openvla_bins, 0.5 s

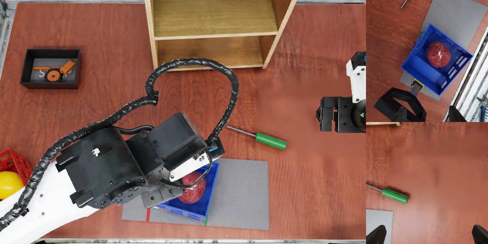R 330 -17 702, 0 -5 100, 100 -1 0, 93. L -28 90 619, 22 15 96, 35 91 -22, 45. Camera 855, 0 -37 -93

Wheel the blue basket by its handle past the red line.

128 128 128 128 128 128 255 111 127 121 143 133 59 120
